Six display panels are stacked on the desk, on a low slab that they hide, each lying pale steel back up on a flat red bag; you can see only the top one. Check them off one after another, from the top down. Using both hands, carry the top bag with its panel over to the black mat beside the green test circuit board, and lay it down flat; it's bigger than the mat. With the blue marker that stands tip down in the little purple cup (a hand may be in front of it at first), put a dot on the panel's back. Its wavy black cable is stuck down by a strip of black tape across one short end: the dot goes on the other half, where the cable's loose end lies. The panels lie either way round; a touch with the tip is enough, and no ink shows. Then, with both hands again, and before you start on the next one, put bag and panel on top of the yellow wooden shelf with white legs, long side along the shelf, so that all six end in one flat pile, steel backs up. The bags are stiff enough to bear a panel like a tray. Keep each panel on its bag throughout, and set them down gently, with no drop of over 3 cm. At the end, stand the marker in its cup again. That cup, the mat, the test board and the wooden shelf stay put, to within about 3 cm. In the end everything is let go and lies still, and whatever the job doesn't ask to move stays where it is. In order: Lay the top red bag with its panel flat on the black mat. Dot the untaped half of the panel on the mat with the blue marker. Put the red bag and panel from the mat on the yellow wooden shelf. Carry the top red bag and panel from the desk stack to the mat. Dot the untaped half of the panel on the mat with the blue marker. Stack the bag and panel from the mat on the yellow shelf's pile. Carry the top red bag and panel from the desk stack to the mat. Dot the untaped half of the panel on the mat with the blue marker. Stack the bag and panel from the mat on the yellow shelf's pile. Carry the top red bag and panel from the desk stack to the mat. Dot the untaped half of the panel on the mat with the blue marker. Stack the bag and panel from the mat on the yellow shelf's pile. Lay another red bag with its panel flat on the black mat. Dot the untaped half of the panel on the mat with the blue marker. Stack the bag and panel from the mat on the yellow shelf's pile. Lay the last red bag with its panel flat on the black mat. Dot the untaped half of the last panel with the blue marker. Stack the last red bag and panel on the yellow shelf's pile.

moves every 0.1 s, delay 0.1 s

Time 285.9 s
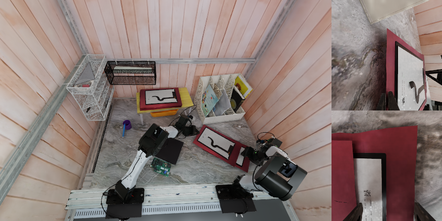C551 R634718330498596529583518447063 L564718373588547509547417470004

R480501503502504503500
R482501503502504504500
R483501503502502504500
R483500504503500503500
R483500505504498503500 L499500498
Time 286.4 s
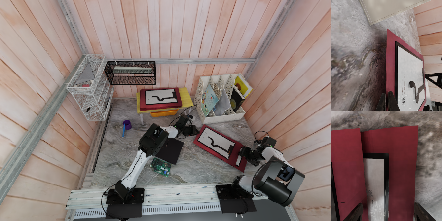C551 R629718330499596528580517443063 L564718373588547509547417471004

R484499505504498503500 L499500499
R487499505504498504500 L499501498
R489499505504498504500 L499501498
R489500505504498504500 L499501498
R489500505504498504500
